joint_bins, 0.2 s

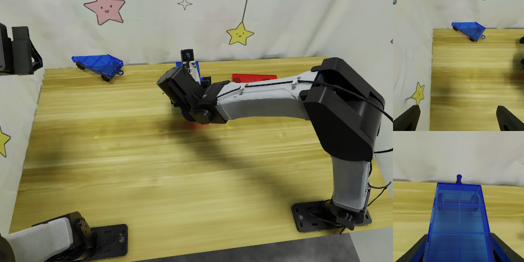R joints 52 122 79 -6 44 33, 403 22 67, 84 -5 -54, 0 -100 9, 71. L joints 12 76 99 -83 7 10, 274 348 315, 50 -2 -86, 0 -100 2, 92. Camera -38 87 631, 44 -11 -89, -12 -99 6

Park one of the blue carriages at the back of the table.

128 129 129 127 128 129 83 128 128 128 128 128 128 255
